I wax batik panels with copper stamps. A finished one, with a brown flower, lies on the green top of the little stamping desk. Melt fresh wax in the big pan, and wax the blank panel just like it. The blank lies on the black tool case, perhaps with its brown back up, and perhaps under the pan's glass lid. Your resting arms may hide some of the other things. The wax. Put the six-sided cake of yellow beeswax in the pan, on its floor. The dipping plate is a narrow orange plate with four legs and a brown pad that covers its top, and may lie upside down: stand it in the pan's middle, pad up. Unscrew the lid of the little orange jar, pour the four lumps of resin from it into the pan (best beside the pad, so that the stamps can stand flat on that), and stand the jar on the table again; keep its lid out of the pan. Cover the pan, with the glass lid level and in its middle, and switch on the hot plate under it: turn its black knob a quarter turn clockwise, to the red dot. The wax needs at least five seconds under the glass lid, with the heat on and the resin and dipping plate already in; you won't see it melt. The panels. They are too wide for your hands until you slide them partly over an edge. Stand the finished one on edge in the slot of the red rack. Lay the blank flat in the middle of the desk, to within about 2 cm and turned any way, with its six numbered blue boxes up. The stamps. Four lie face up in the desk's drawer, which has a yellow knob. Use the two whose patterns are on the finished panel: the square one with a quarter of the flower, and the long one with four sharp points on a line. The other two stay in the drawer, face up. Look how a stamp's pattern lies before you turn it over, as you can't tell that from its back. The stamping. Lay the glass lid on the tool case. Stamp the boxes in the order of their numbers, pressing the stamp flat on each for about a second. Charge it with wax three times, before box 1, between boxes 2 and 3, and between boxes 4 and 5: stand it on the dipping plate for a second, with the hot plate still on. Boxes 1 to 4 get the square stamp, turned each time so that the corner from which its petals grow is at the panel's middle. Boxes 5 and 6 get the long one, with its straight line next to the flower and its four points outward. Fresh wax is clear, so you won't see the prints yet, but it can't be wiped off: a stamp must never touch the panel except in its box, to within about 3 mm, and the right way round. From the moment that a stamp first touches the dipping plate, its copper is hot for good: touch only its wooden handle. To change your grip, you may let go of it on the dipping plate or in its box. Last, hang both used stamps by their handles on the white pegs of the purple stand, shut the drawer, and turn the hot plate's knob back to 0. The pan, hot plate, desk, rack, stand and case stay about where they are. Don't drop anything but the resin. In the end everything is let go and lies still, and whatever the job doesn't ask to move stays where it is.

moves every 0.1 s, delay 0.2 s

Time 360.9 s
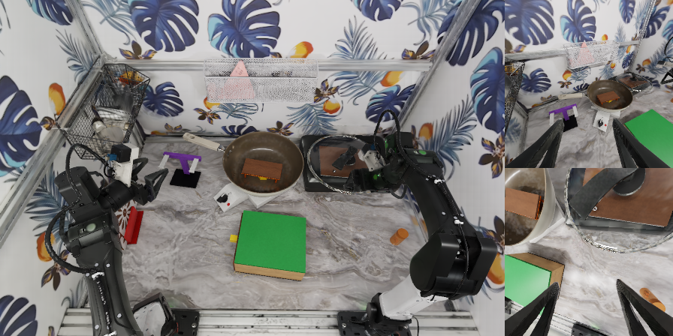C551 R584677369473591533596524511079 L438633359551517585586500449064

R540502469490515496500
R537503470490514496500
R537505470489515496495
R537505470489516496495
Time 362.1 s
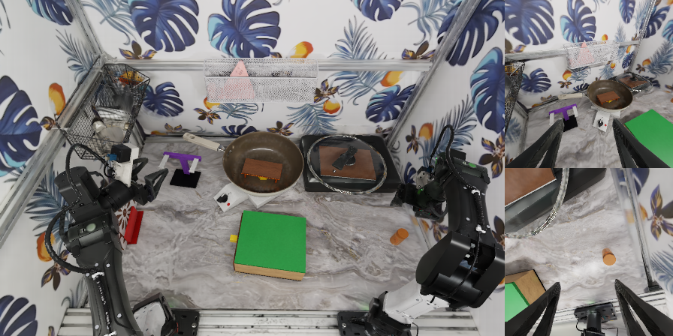C551 R619682351495598519590513458074 L438633359551517585586500449064

R520528487488520496500
R515526493492514496500
R512523499496509496500
R511519502498506496500
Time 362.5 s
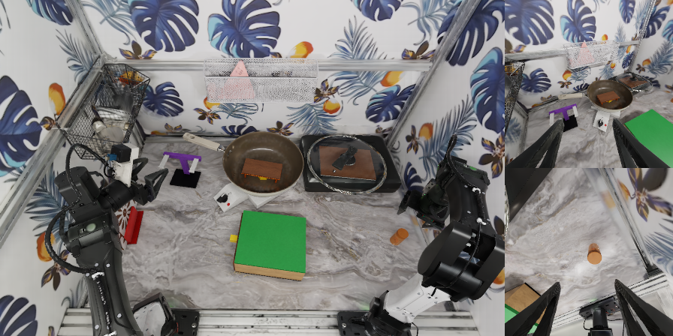C551 R625690347499600507579505439074 L438633359551517585586500449064

R509513501499504497500
R505510498497502498500
R502509494496502499500
R500509491495501500500
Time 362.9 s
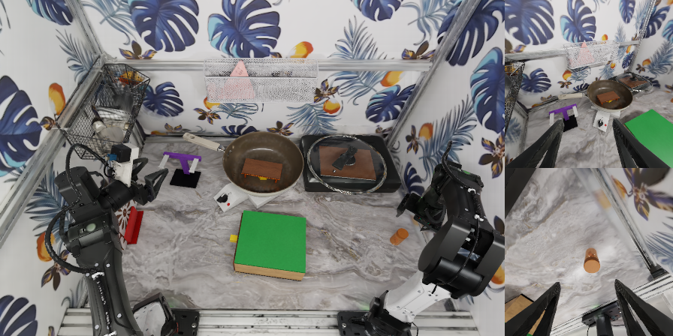C551 R627695348501600506576503435074 L438633359551517585586500449064

R499510489494501501500
R499509489494501501500
R499509489494501501500
R499508491495500501500
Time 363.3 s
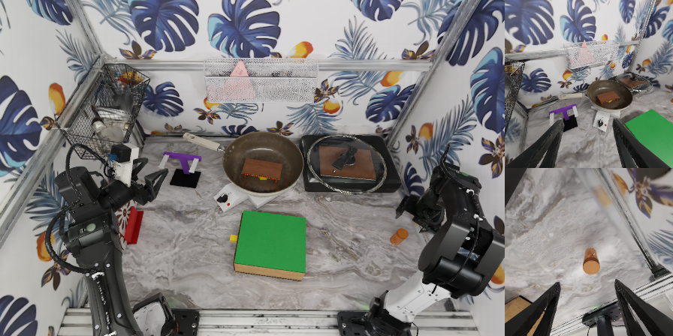C551 R627697347501600505576502434074 L438633359551517585586500449064

R500506492495500501500
R501504494496500500500
R501503494496500500500
R501502494496500500500
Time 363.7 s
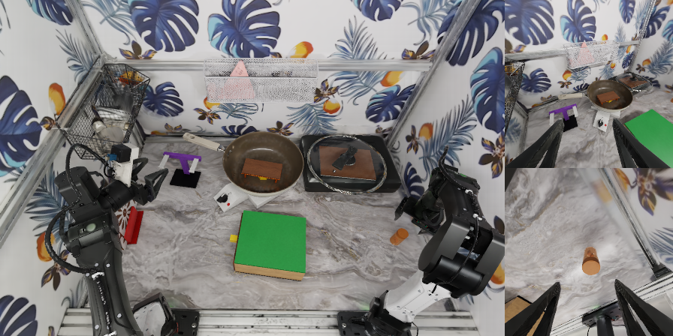C551 R627698347500600503575502434074 L438633359551517585586500449064

R501502494496500500500
R501502494497500500500
R501501495
R500500496
R500500497
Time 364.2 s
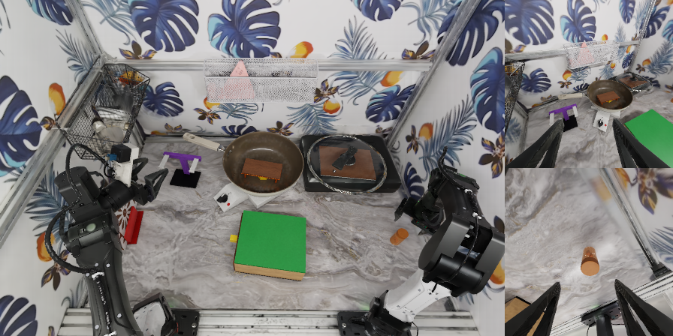C551 R627699346500600502575501434074 L438633359551517585586500449064

R499500498
hold
hold
hold
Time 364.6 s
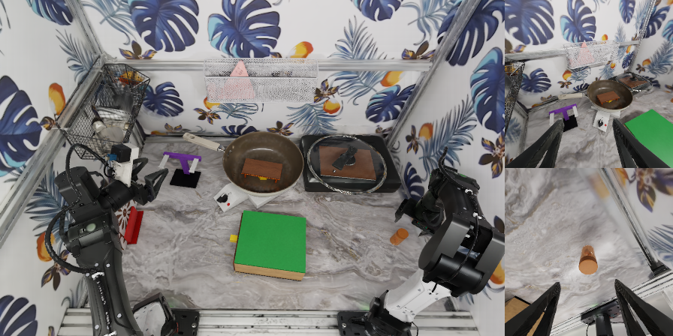C551 R627699345500600500575500434074 L438633359551517585586500449064

R502506504502498499500 L513498491503507499500
R505512507503496498500 L525496482506513498500
R505511507504496498500 L524496483506513498500
R505513507504496498500 L529497477507514498500
R505516507503496498500 L531499474507515497500
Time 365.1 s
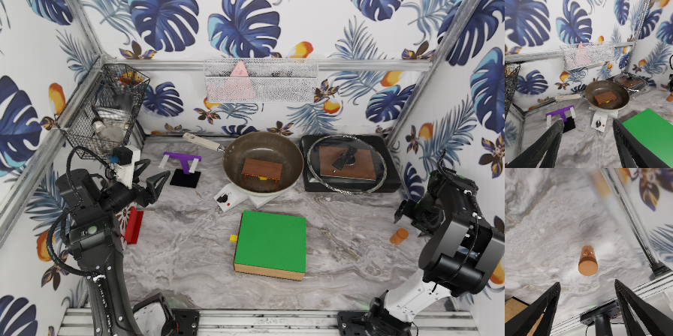C551 R627701345500600500576500435074 L441633357555515582583501444064

R503517506502496498500 L533503472506515496500
R503517506502497499500 L534501469506516496500
R503517506502498499500 L534500469507516496500
R503515506503498499500 L532500470506515496500
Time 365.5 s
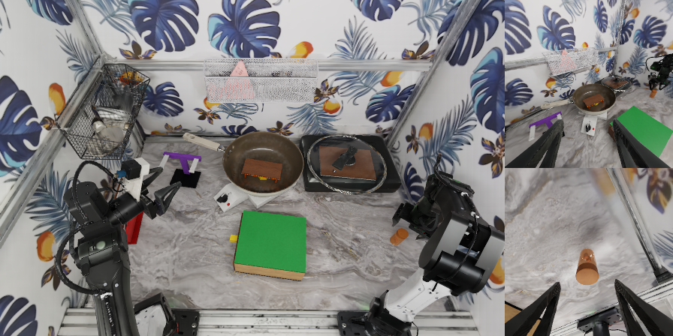C551 R627706345500600500578500437074 L450633349566508575575503434064

R502513504502498499500 L533501469507515496500
R500510502501498500500 L533498467508515496500
R500507502 L528500473506513496500
R500505502 L528499473508513495500
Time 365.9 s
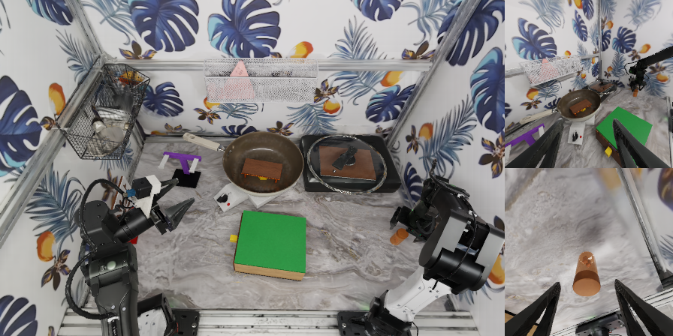C551 R627710344500600500578500438074 L460633339577500564564507423064

R501503503 L529499473509514495500
R501502504 L523499478508511496500
R502501504 L523494479510511495500
R502501504 L525492479512512494500
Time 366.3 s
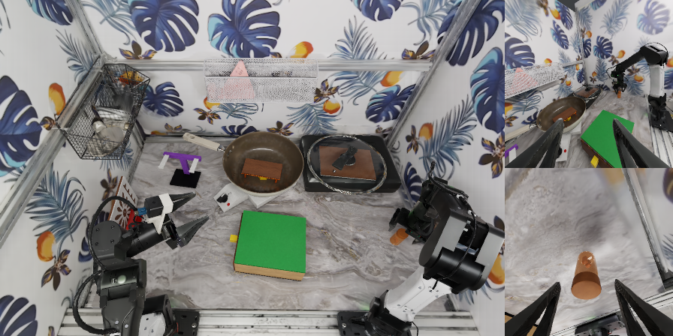C551 R627711344500600499578500438074 L471635329587493549549510414064

R501501503501499500460 L527494483513516492500
R500501502500500500460 L525491489514517492500
R500501501500500500460 L525495506508509493500
R500500501500500500465 L529500515503502494500
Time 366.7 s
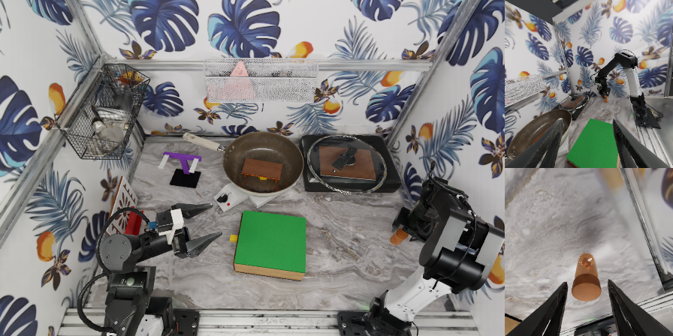C551 R627711344500600500579500439045 L480635321594485529532518407064

R500500501500500500466 L521500513502497496500
R500500501500500500466 L516496507503498497500
R500500501500500500466 L513493501502501498500
L511493498
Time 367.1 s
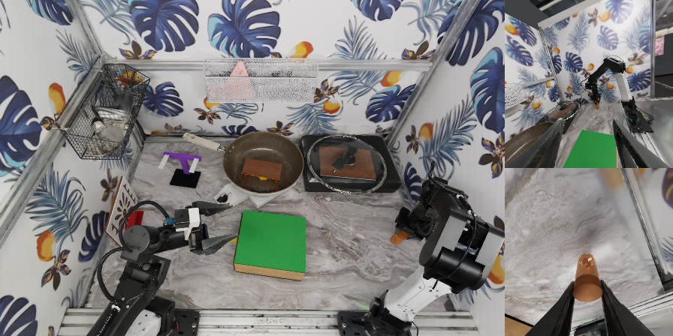C551 R627711344500600500579500439034 L489636321596480518521518404064

L505491500
R500491502503500498490 L500491503503497499500
R500482502507500496490 L499491504503497499500
R493469501511500499490 L499492504503497499500
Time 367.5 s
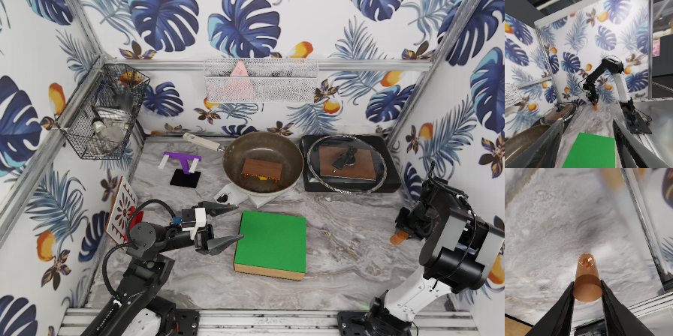C551 R627711344500600500579500439034 L492636320597480515518517403064

R486457500514499501490 L499493504502497499500
R482455499514499503490 L499496503
R474458496513498508490 L500498503
R468460495512498512490
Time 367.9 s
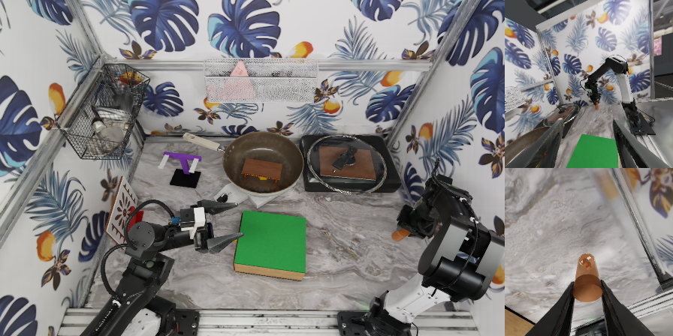C551 R626705345503600508579503439034 L492634321596479516520520404064

R463459495512498514490
R471465497510499511490
R469464498510499512490
R465463498510499513490
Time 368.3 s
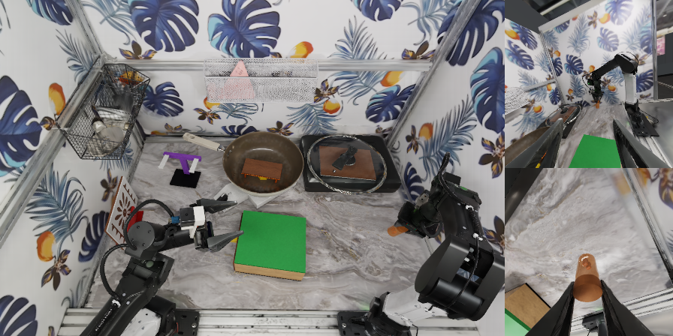C551 R619695344494598518579516441034 L492634322596478517521520404064

R459460496511499515490
R465464497510500512490
R462465497509500514490
R458466496508499516490
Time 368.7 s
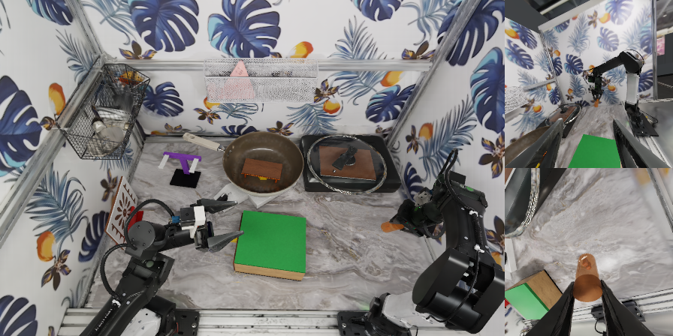C551 R611688343483595525577528443034 L492634322596479517521520404065

R453464495508499518490
R462468495507499514490
R461467495507500515490
R458467494506499516490
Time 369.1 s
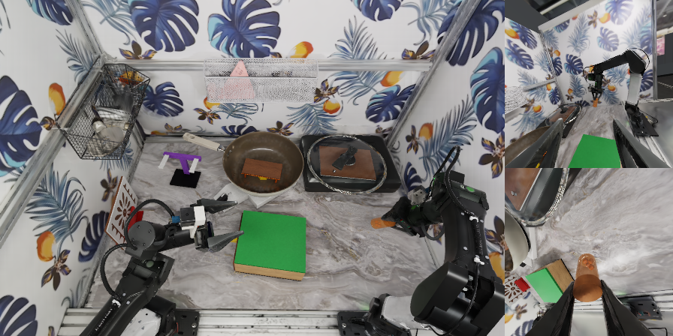C551 R601681342471591530574541446034 L492634322596479517521520404065

R452464493505499519490
R462468494505499515490
R462468494504499516490
R459469493503499517490
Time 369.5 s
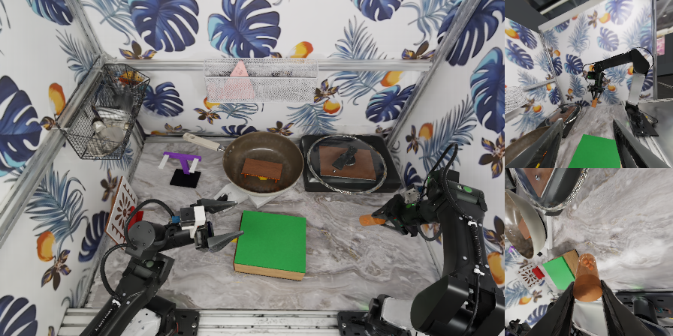C551 R590675341459586531569552449034 L492634322596479517521520404065

R452466492503498519490
R462470493503499515490
R462468493503499516490
R460467494503499517490
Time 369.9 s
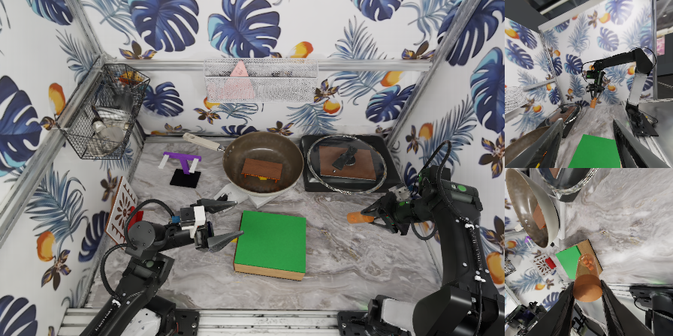C551 R580670340447579530562560450034 L492634322596479517521520404065

R453464493502497519490
R464468494503498516490
R465467495502498516490
R462467495502498517490
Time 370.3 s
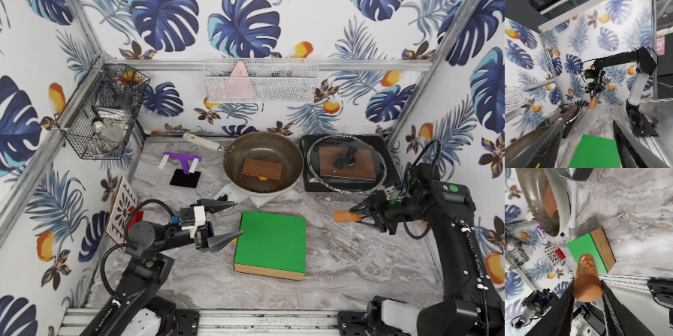C551 R569665338437573527556567451034 L492634322596479517521520404065

R454463493502496519490
R465467494503497516490
R466467494502497516490
R464466494501496516490
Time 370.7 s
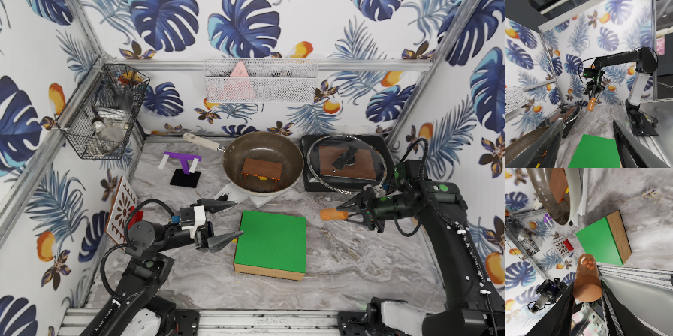C551 R558660337427565523549572451034 L492634322596479517521520404065

R456463491500493518490
R466466493501495516490
R467464493501495516490
R464462491501494517490
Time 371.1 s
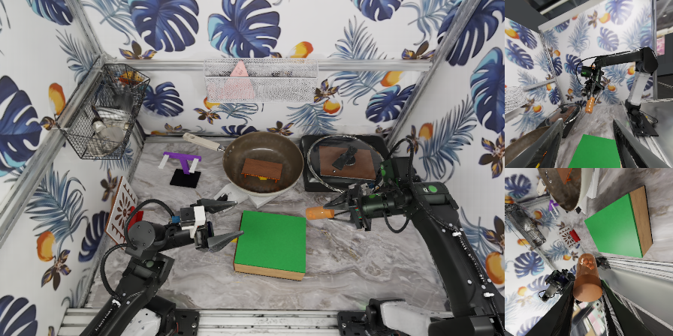C551 R548655336419557516543575450034 L492634322596479517521520404065

R457459488500492518490
R467463490501494516490
R469462490500493516490
R467461488500492516490
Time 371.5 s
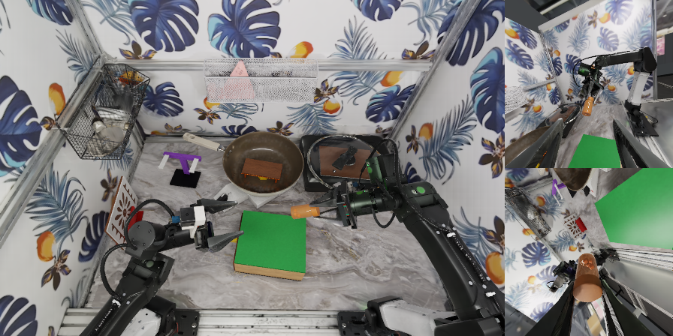C551 R537650334413548509537578449034 L492634322596479517521520404065

R460458484499489517490
R469463487500491515490
R473463490499492514490
R476464491499492513490
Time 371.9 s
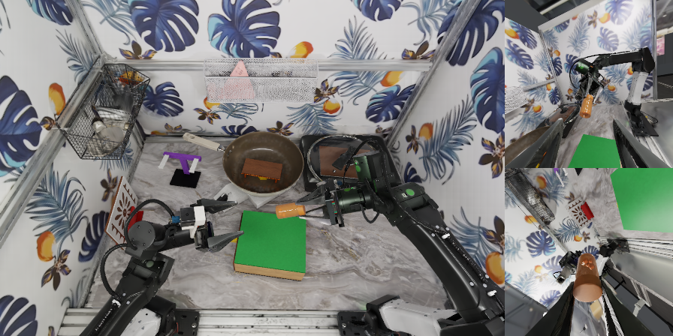C551 R526643331408538501532580449034 L492634322596479517521520404065

R476463489500491513490
R479464489501491512490
R483465489502492511490
R486467489503493511490
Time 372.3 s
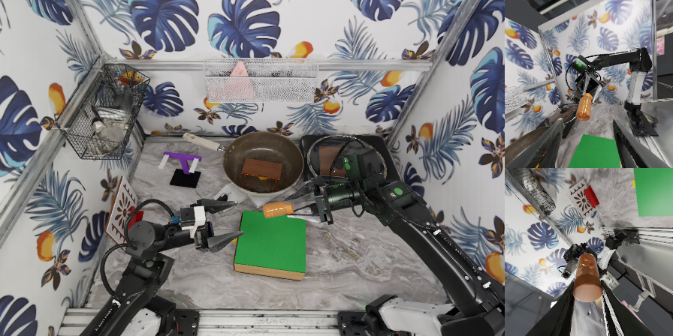C551 R519639330405531494529579446034 L492634322596479517521520404065

R489470490503494510490
R491475489503494508490
R492479489503494506490
R492482488504494505490
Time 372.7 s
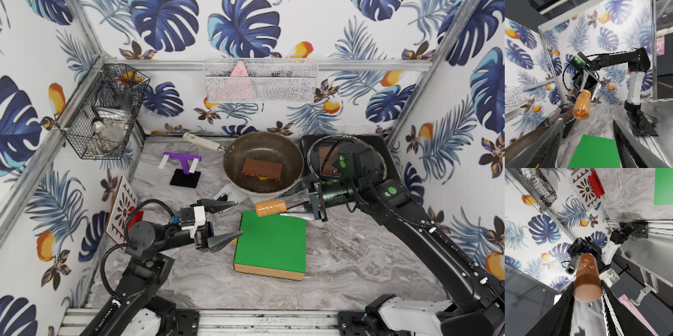C551 R515635329404525489527579445034 L492634322596479517521520404065

R492481487504494505490
R494481488505494505490
R496481491505495505490
R499481493505496505490
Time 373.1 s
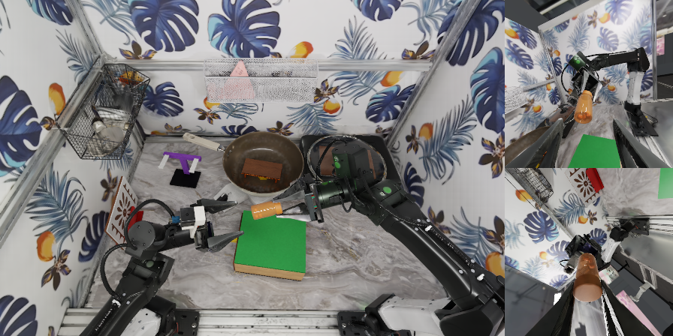C551 R512635327404525485529578445034 L492634322596479517521520404065

R500482492505497505490
R500483491505497505490
R500483491505497505490
R501483492505497505490
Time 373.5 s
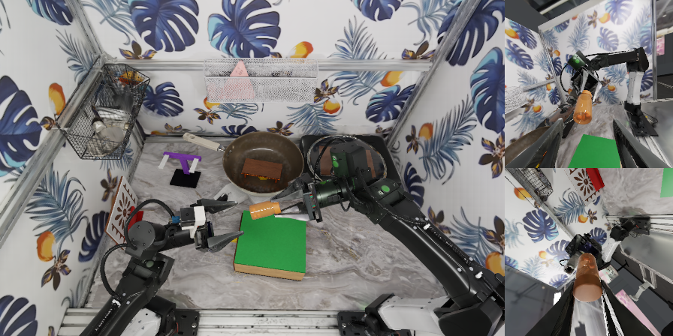C551 R511635327404525485529579445034 L492634322596479517521520404065

R502485494504498505490
R502489495503499503490
R501494497
hold
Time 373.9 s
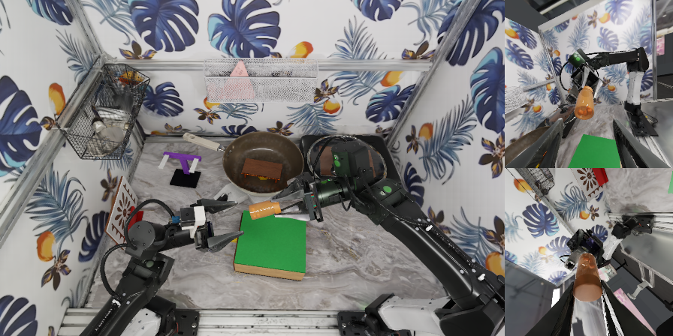C551 R511631326404522483528581449034 L492634322596479517521520404065

hold
R499502501
R499502501
R500502501
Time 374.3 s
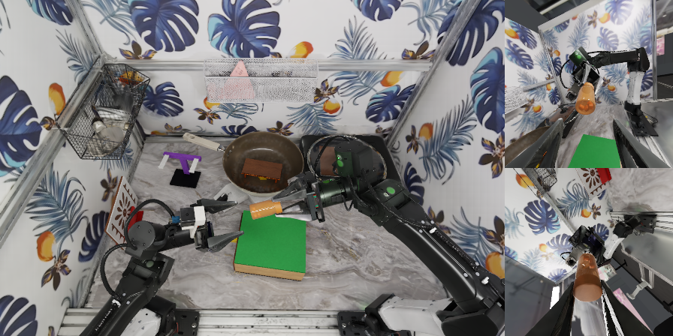C551 R512630325404521483527582450034 L492634322596479517521520404065

R500502501
R500502501
R500502502
R500502502
R500502501
R500502501 L506501505500499501500
R500502501 L512501511500498502500
R500502501 L520497515500497502500
R500502501 L524495518500495501500
R500502501 L524494514500495500500
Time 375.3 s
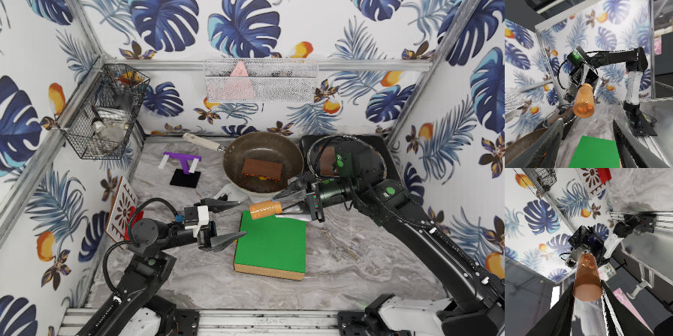C551 R512630325404521483527582450034 L495634322597480515519520404065

R500502501 L522494512500496500500
R500502501 L515496508500497500500
R500502501 L510498506500498500500
R500502501 L504499503
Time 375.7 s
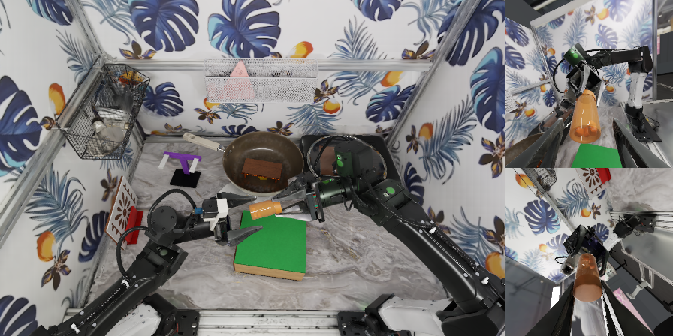C551 R512630325404521483527582450034 L504633324597481513517519403065

L501499503
L500498503
L499498503
L499498503
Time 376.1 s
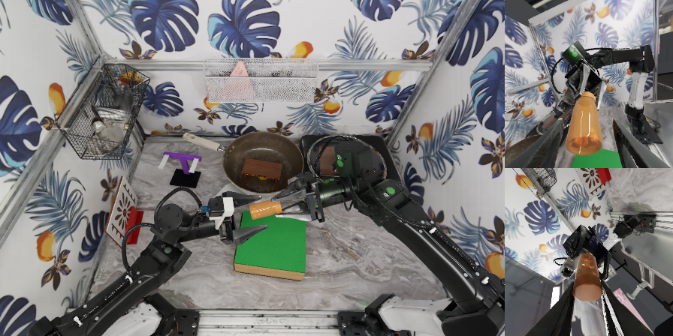C551 R512630325404521483527582450034 L506633324597481513517519403065

L499498503
L499498503500498500460
L500498502500499500460
L500499501500499500460
